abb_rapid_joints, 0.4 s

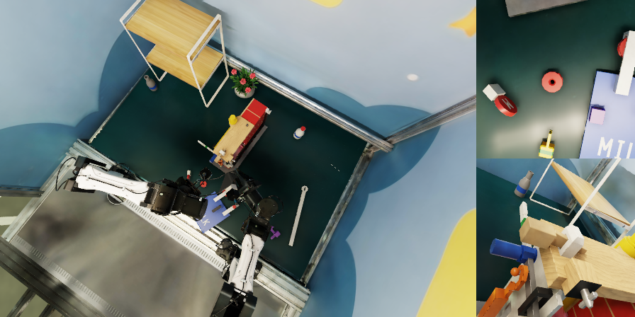R joints 10 69 24 35 -57 -41, 277 -115 199, 39 91 -13, 80 -27 53, 19. L joints -73 103 99 -80 -18 -58, 148 -13 182, 32 -1 -95, -25 -97 -7, 25. Camera 183 -180 1007, 18 11 -98, 53 -84 1
T_ROB_R: MoveAbsJ [9.9,69.2,24.0,34.7,-57.1,-40.8], vmax, fine, tool0;
T_ROB_R: g_MoveTo 18.8;
T_ROB_L: MoveAbsJ [-73.0,102.7,98.7,-80.2,-17.8,-58.4], vmax, fine, tool0;
T_ROB_L: g_MoveTo 24.6;

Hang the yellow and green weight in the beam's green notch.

T_ROB_R: g_MoveTo 18.5;
T_ROB_L: MoveAbsJ [-68.1,102.8,90.8,-80.2,0.4,-46.3], vmax, fine, tool0;
T_ROB_L: g_MoveTo 35.6;
